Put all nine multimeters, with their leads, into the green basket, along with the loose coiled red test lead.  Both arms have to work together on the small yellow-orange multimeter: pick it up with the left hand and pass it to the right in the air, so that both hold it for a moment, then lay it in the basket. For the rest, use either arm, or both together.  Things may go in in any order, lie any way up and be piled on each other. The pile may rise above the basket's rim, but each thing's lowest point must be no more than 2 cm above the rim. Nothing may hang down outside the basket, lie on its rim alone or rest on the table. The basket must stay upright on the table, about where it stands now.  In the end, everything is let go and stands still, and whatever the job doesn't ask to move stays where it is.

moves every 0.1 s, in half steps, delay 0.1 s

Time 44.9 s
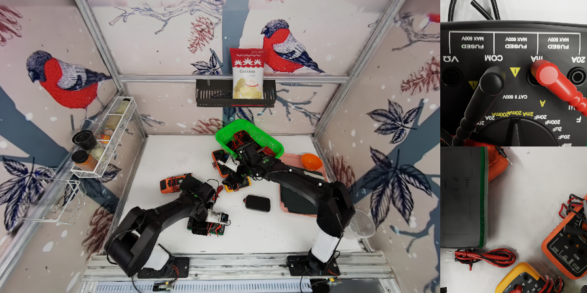C551 R507686359441577526542502591088 L486718314525597492482497402088

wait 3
L486484500
L474470502
L461452505
L451442505
L436424510
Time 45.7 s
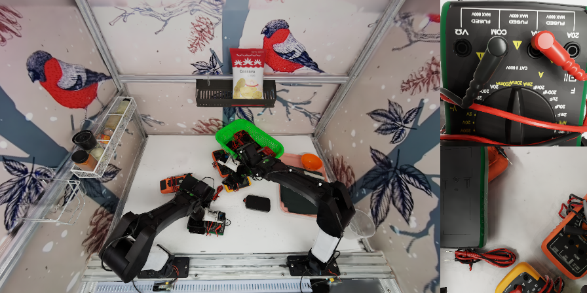C551 R507686359441577526542502591088 L481713316526596494484498401088

L422412508
R493508464500496500500 L429416512495504497500
R488514432500490500500 L441426509491506492500
R480526387500484500500 L465434534486502474500
R476528368502482501500 L479434563483496457500
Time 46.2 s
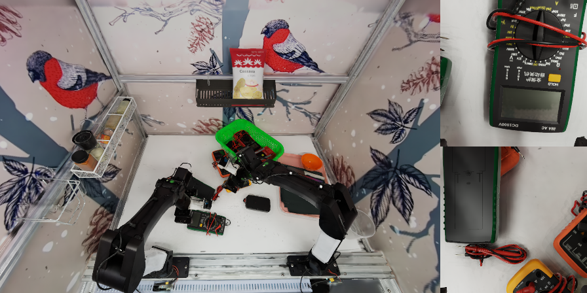C551 R505689346441578520535503594088 L467696326533594498490501401088

R472530363503482502500 L494430605485490437500
R470532366505484503500 L507424625489486420500
R471534382507488504500 L521426625495484415500
R471536396507490504500 L531432618497484416500
R473534426506496506500 L537448588498488428500
